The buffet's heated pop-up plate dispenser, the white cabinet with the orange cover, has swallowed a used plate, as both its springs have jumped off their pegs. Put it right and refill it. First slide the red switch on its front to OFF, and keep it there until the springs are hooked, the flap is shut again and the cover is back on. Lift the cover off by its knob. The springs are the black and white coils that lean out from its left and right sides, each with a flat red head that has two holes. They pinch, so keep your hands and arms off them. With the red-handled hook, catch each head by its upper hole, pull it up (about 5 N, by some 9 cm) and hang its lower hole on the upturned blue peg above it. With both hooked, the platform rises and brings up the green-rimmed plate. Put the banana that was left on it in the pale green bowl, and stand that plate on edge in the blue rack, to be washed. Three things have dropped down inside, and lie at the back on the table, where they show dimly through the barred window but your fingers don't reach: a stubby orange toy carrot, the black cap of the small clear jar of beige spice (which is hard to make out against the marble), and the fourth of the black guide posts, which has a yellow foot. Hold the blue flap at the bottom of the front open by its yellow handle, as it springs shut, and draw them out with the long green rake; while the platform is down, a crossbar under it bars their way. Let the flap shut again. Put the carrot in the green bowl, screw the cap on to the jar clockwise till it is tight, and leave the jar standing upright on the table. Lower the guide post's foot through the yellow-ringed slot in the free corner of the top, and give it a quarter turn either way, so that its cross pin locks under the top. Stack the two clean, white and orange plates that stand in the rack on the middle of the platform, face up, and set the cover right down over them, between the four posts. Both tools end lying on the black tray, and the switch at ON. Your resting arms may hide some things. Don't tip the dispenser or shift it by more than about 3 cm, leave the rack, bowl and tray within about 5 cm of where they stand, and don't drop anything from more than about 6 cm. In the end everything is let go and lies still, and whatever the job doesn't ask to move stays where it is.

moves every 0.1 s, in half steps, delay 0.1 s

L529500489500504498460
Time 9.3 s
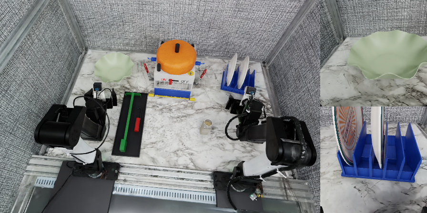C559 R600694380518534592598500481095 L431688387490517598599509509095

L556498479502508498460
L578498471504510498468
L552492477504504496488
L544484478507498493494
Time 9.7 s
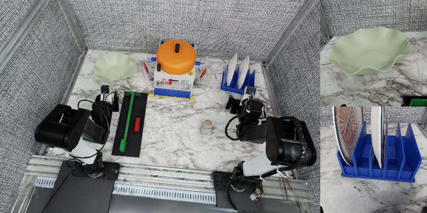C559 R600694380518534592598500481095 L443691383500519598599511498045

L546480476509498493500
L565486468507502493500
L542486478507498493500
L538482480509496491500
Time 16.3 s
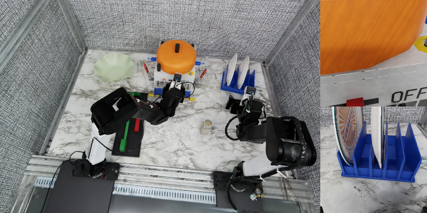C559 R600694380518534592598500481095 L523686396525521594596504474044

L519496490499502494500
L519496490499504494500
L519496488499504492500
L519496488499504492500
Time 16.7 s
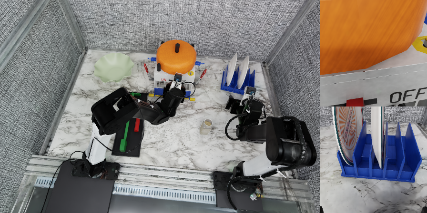C559 R600694380518534592598500481095 L523686396524521595597504474044

L517496490499504494500
L513496491
L509498493
L504498496
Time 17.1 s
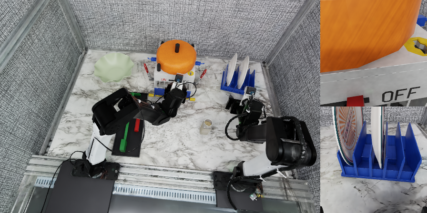C559 R600694380518534592598500481095 L525686395526521594596502473044

hold
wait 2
L490488475500502500506
L479478448498502500506
L470472432
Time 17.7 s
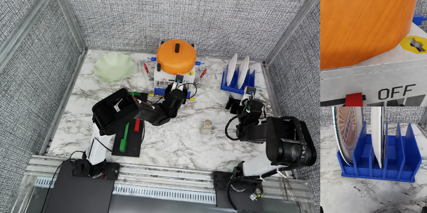C559 R600694380518534592598500481095 L525687392528523593596502471050

L447428449496502500500
L427396475492502501500
L414378506488502505500
L414382522485504509500
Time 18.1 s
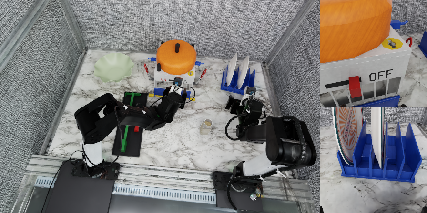C559 R600694380518534592598500481095 L521670383535523591593498464050

L430406545479506516500
L451420557476510520500
L462428566474512522500
L462432566474514524500
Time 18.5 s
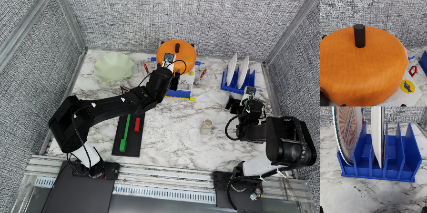C559 R600694380518534592598500481095 L514650393538528588592495461050

L475472557480510522500
L486522543482508522500
L495560531482504524500
L493556529486502519500
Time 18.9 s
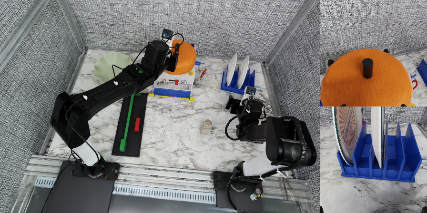C559 R600694380518534592598500481095 L514644400541536583590497457050

L485524532495498512500
L479500532501496508500
L481492532503494506500
L483494534503494506500
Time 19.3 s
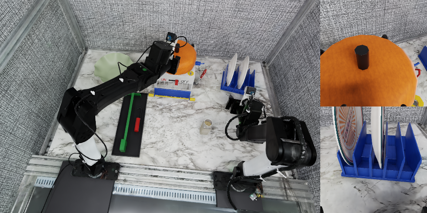C559 R600694380518534592598500481095 L516647403542540581589498455050

L481502534503494506500
L479504530503494508500
L476502524503494506500
L476494520503494506500
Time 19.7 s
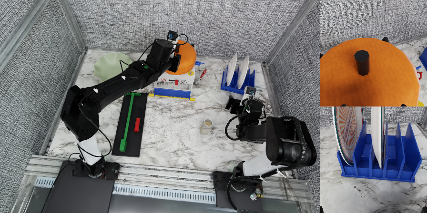C559 R600694380518534592598500481095 L516649405542541581589498455050

L476492518505494506500
L474492518505494506500
L474496518503494506500
L477496516502494504500
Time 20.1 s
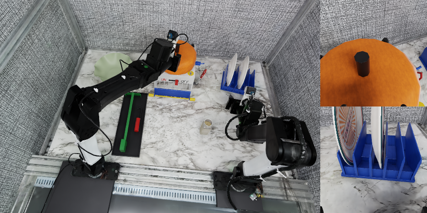C559 R600694380518534592598500481095 L515648406541541581589499455050

L487496509
L494498503
hold
hold
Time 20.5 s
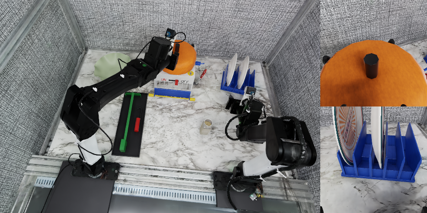C559 R600694380518534592598500481095 L514648407540541582590500456050

hold
hold
hold
hold
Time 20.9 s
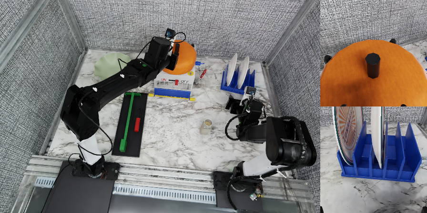C559 R600694380518534592598500481095 L514648407540541582590500457050

hold
L512512525
L522522548
L526530560
L523536558
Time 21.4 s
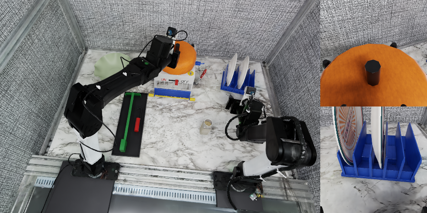C559 R600694380518534592598500481095 L516650413538542583591501458050

L522524546
L524508538504504496500
L523500532506504495500
L518500524504504496500
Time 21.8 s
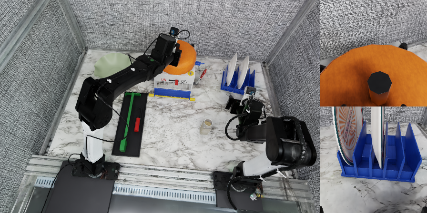C559 R600694380518534592598500481095 L518655420536543583591502459050

L516502521504504496500
L514504519504504496500
L514504519
L514506521
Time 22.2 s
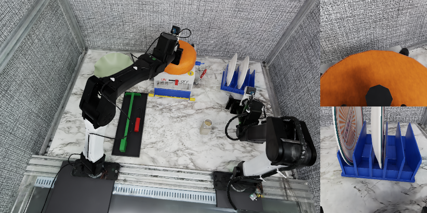C559 R600694380518534592598500481095 L519656422536542583591502459050

L514504521
L514504519
L511500513
L509500509
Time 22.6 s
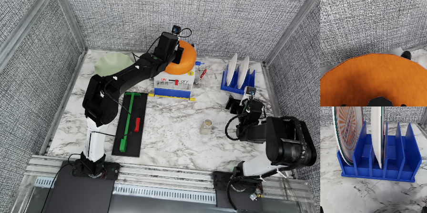C559 R600694380518534592598500481095 L520657425536542583591502459050

L509498505
L509498505
L509498505
L509498505
L506498503
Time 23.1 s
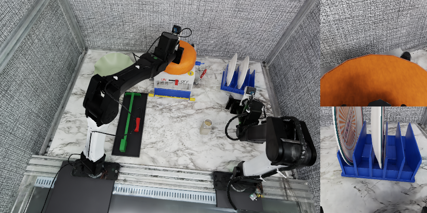C559 R600694380518534592598500481095 L521656425537541583591501458050

L504500504
hold
hold
hold
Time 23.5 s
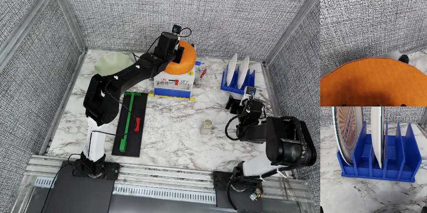C559 R600694380518534592598500481095 L521656425539540583590500457050

hold
hold
R477484494493490491460 L500502500498500500460
R457470488484480479460 L500502500498500500460
R440454483479472470469 L500500498498500500469
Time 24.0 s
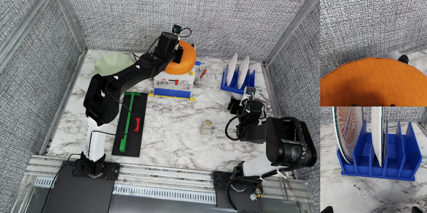C559 R598694379516536592599497484055 L521656425539540583590500457021

R432448484477466466489 L498502498498500502480
R434468480468466463494 L498502498498500502480
R435488472462466461500 L498502498498500502480
R439500469464468463500 L498472498
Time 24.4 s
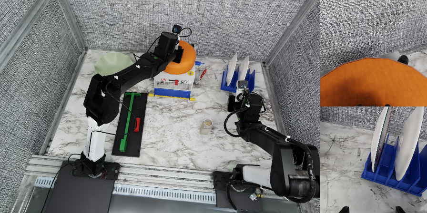C559 R587682379505540592598481503045 L521656425539540583590500457021

R447502469469472465500 L498442496
R459502474473478470500 L498424496
R462496475477478470500 L485418491500498500490
R460488478481478470500 L470428485498496502490
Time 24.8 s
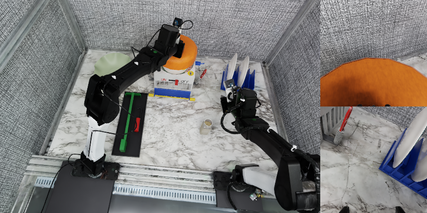C559 R577682375497552585593469522045 L522644426539539583590500457021

R460484480485478471500 L462444481494494505490
R462482481487480473500 L443450473496492502490
R466484483489480473500 L426442465500488500490
R464484483489480473500 L412436458502486498490
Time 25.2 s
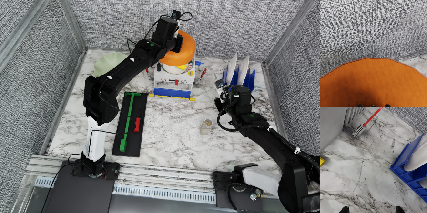C559 R569681373493558581585461536045 L516641424536543582591501459021

R477486486492484479500 L424436463504488496490
R477486486492484481500 L422440463506486495490
R473490486492484479500 L418456461504486496490
R463490485492480477500 L408468458502484498490
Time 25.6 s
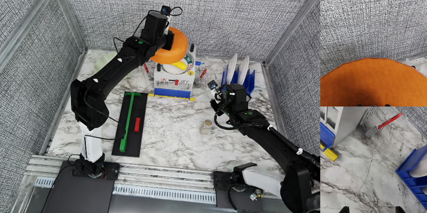C559 R564680371490562578577455546045 L506634420533543584593501463021

R471492489494484480500 L423468467504486498490
R475498490492484479500 L422464465506484495490
R473500488492482477500 L420470461506484495490
R465496487492478475500 L408480456504484496490
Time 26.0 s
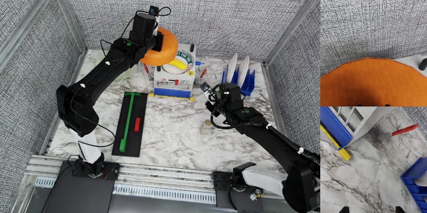C559 R558679369487566574567451555045 L494633415528544586595502468021

R473496490494484480500 L423474467506486495490
R475498490494484478500 L423476467508484495490
R473500488492482479500 L424486465508486495490
R465500487492478477500 L414500458506484495490
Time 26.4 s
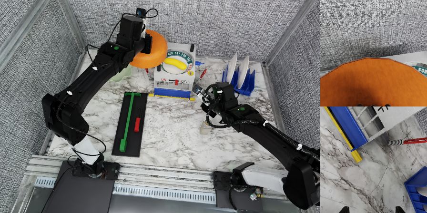C559 R552679367485569571556447564045 L483633411522544587597502474021

R475498490494482480500 L429488468508486495490
R475500490494482478500 L433484470511488493490
R473502488494480476500 L435490470513488493490
R463502487494476476500 L422508465510486495490
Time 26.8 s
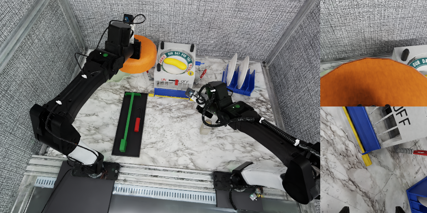C559 R546680366484573567544445571045 L471636406516545588598502481021

R475502490494482480500 L441498473510490495490
R477504490494482480500 L445498475512492495490
R475504488494480478500 L443504473514492495490
R465504487494476476500 L431520466512490495490
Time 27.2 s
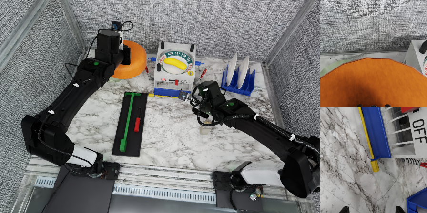C559 R540681364482576562532444577045 L460641402510545589599501488021

R473502488496480480500 L447508473512492497490
R475504490496480480500 L452504476514492497490
R475506488496480478500 L454510478514494497490
R467506489496476476500 L439528471512490497490
